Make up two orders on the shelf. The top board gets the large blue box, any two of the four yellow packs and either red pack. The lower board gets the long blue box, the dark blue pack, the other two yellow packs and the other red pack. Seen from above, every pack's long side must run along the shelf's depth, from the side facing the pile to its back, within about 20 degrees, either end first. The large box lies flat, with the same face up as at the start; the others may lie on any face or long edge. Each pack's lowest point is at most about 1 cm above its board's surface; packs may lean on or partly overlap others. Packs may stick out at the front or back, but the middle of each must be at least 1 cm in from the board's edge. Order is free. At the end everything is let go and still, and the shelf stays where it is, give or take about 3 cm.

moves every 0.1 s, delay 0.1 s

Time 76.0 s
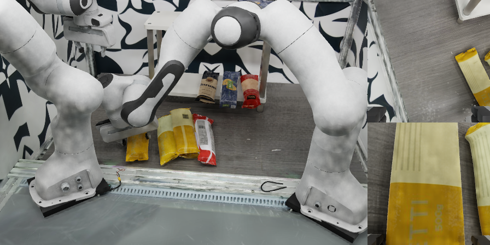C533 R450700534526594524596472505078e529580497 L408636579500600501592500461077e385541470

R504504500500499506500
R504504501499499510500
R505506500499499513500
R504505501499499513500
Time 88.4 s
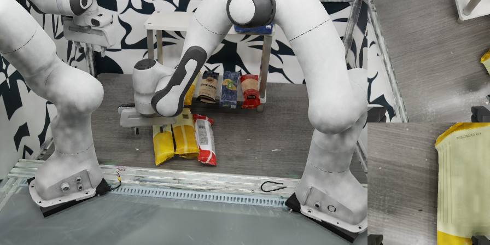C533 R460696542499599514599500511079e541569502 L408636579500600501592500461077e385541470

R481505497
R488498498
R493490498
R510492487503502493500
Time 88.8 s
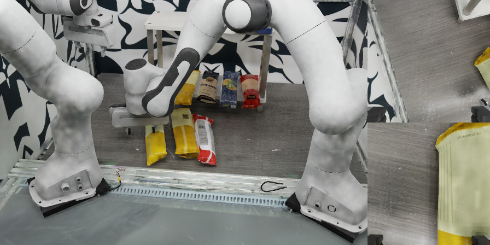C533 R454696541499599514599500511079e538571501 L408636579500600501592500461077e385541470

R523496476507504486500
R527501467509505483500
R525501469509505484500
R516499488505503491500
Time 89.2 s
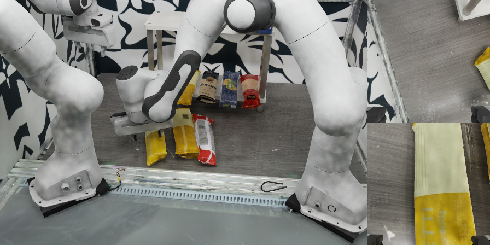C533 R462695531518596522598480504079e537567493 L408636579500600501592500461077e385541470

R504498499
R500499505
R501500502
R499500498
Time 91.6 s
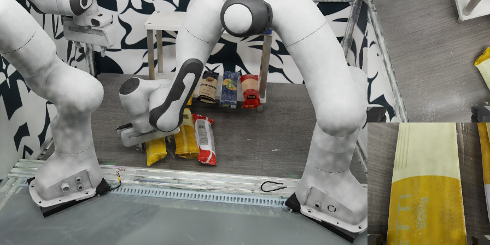C533 R468701530522594526596475510079e534569492 L408636579500600501592500461077e385541470

hold
hold
R500501500500499500460
R500501500500499500460
R500501500500500500460
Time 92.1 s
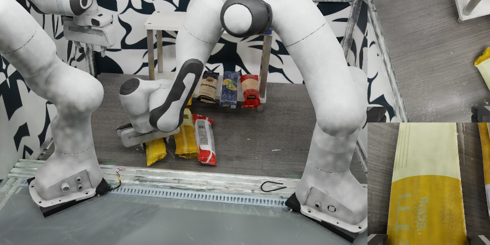C533 R467702530522594526596475511067e534569492 L408636579500600501592500461077e385541470

R500500500500500500460
R500500500500500500460
R500500500500500500460
R500492500
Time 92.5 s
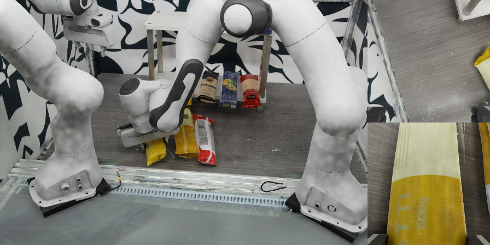C533 R467702530521594526596475511064e535568492 L408636579500600501592500461077e385541470

R500484500
R500469500
R501460500
R501454499
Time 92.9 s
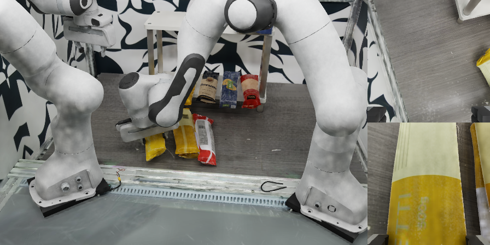C533 R467694530521594527596475511064e537565491 L408636579500600501592500461077e385541470

R502454499
R502464500
R502474500
R501490499
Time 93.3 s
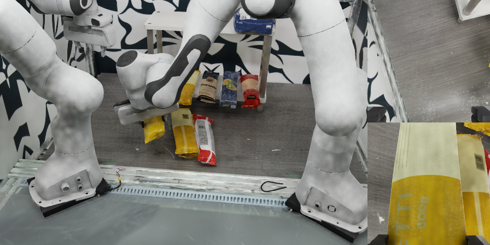C533 R467678530521594527596475511064e544557487 L408636579500600501592500461077e385541470

R500496499
R501497500
R501497500
R500497500
R500497500
R500497500
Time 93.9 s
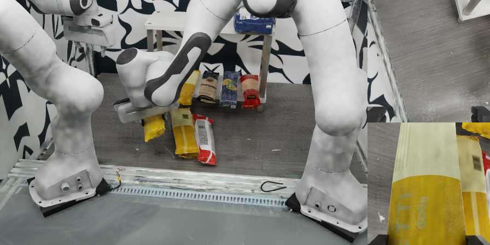C533 R467677530521594526596475511064e545556487 L408636579500600501592500461077e385541470

R500498500
hold
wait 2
R499500501500503501490
R498500501500507502490
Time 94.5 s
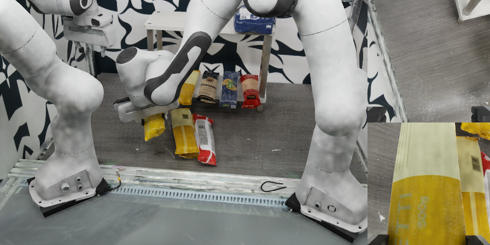C533 R467676530521594526596475510064e545556487 L408636579500600501592500461077e385541470

R496500506501512503490
R494501510501515503490
R496502531501514503490
R500503549501513503490
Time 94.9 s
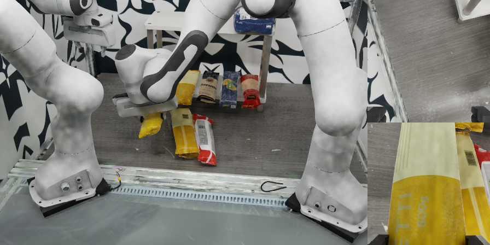C533 R466676533522595523598480492064e545557489 L408636579500600501592500461077e385541470

R505503564501507501490
R506503562
R504502559
R505502560
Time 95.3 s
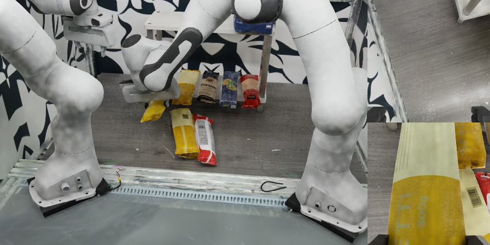C533 R468677558522595522597481484064e543563497 L408636579500600501592500461077e385541470

R506503561
R506503559
R504503552
R503503548
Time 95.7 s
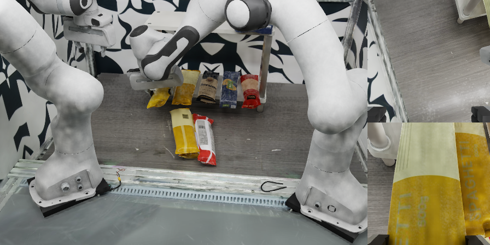C533 R471678584522595522597481484064e542572507 L408636579500600501592500461077e385541470

R500507540
R498511536
R496513527
R495513522
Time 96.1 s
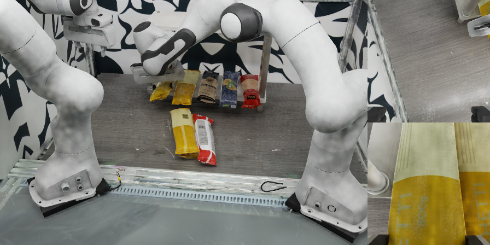C533 R472681600522595522597481484064e541582514 L408636579500600501592500461077e385541470

R496509515
R497506512
R499504506
R500503502
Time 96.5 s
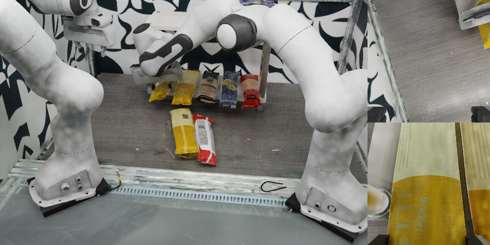C533 R471684606522595522597481484064e539590517 L408636579500600501592500461077e385541470

hold
hold
R500502500500500500516
R499503500500500500516
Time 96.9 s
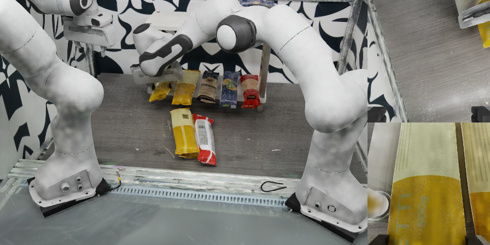C533 R471685606522595522597481484064e539591518 L408636579500600501592500461077e385541470

R498503500500500500515
R498503500
R497493498
R496482495
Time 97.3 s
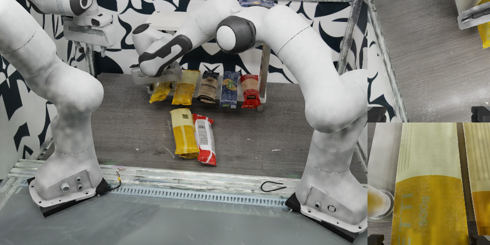C533 R470684606522595522597481484077e539590517 L408636579500600501592500461077e385541470

R493474476498499501500
R492476458497498502500
R518483452496496503500
R524494474498497502500
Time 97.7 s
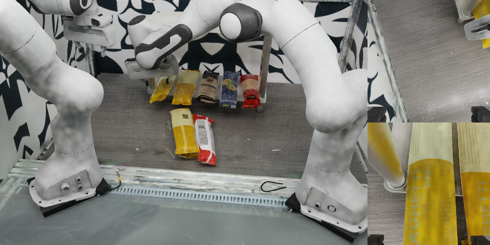C533 R467674594520596520598482487077e542579513 L408636579500600501592500461077e385541470

R541495477497497504500
R550494477496496504500 L510505497500499500500
R569488470495496504500 L520510493500497500500
R576486479496496504500 L532518489501496500500
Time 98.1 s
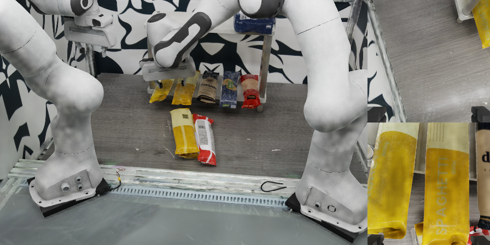C533 R486670584516598515599485493077e553562506 L410637579500600500592500462077e386541470

R570491481496495504500 L536521489502495500500
R567493478496495505500 L544525486502493500500
R568490477496495505500 L551527484502492500500
R570488479496495504500 L554530482502492500500
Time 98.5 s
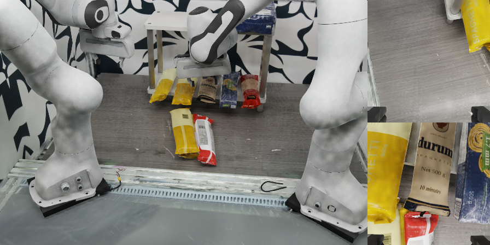C533 R516665576509599510600491500077e571546496 L427646573500600502595500470077e389539474

R568489479495496504500 L553530483503492499500
R562490480496496504500 L552529483503492499500
R559491482497496504500 L553529483502492500500
R549493484497497503500 L554529483502492500500
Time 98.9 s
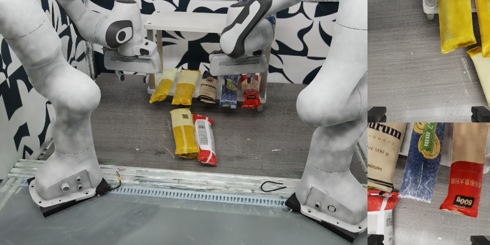C533 R545660568504600504600496507077e584539482 L449658565501600506598500482077e400537483

R543494487497497503500 L554529484502492500500
R532495491498498502500 L553529484502492500500
R526496492498498501500 L553529484502492500500
R520497493 L553528484503492499500
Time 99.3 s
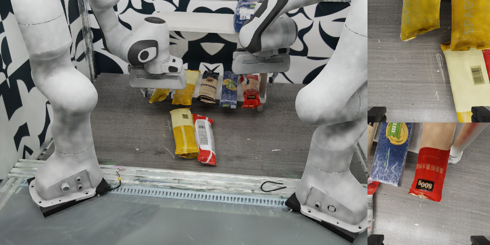C533 R562657563500600501599499510077e590536473 L472670557500600508600501494077e418537494

R518498495499499501500 L551528484503492500500
R510499497 L545525486502493500500
R503501498 L542523488502494500500
L532517491501495500500
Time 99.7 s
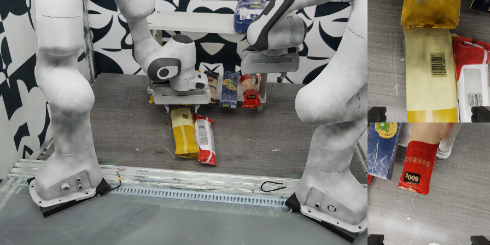C533 R568656561500600499599501512077e592536469 L492681551499599511600500505077e436542502

L523513494501497500500
L517509496501497500500
L517509495501497500500
L511507496
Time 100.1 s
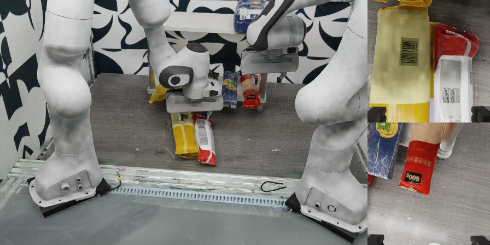C533 R567656561500600499599501512077e592536469 L502686547499599512599500511077e445546504

L503503500
L497500503
hold
hold
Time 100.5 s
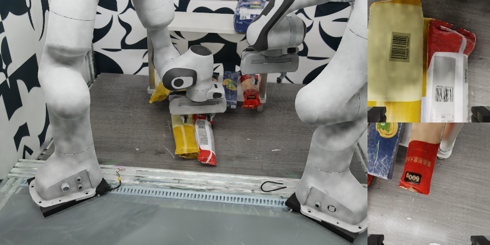C533 R567656561500600499599501512077e592536469 L504688547498599513599500512077e447547504

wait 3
L499503500
L499506500
L499507500501500499500
L499508501
L499507500
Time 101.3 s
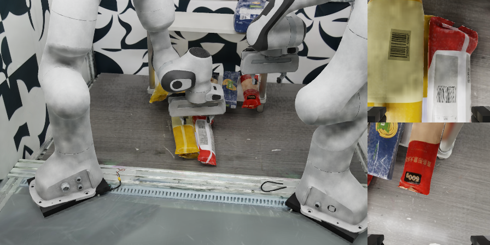C533 R567656561500600499599501512077e592536469 L503690547499599513599499511077e449548505

L499507500
L501507501
L501508501
L501508501
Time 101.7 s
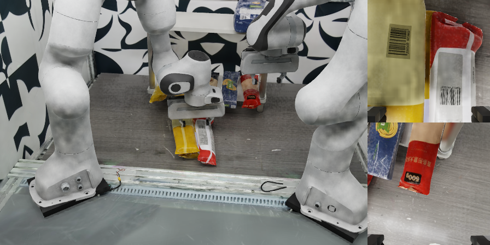C533 R567656561500600499599501512077e592536469 L503692547499599513599499511077e450549505

L501508501
L500510501
L500500500
L500500500
